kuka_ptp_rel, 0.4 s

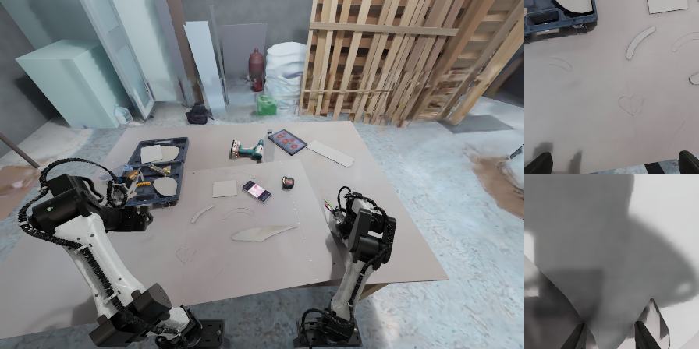R joints -22 125 87 -59 8 -37, 336 -396 -6, -16 -8 -98, 26 -97 4, 37. L joints 42 88 115 -95 19 39, 253 384 334, 48 -1 -88, -2 -100 0, 94. Camera -60 -2 872, 68 -1 -74, -1 -100 0

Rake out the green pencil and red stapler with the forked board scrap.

R: PTP_REL {A1 -0.37, A2 -3.67, A3 4.19, A4 -7.38, A5 -0.91, A6 2.57}
R: GRIP(0.0)
